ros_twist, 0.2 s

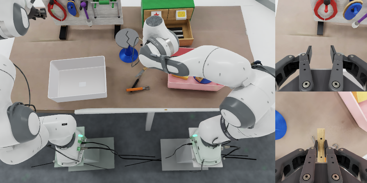R 377 -71 131, 0 1 -100, -69 -73 -1, 16. L 527 482 343, 49 4 -87, 8 -100 0, 44. Camera -192 -12 1110, 38 1 -92, 0 -100 -1

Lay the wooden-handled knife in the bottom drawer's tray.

right_twist: {linear: {x: 0.119, y: -0.068, z: 0.002}, angular: {x: -0.03, y: -0.02, z: -0.33}}
right_gripper: {position: 0.000}
left_twist: {linear: {x: 0.000, y: 0.000, z: 0.000}, angular: {x: 0.00, y: 0.00, z: 0.00}}
left_gripper: {position: 0.044}
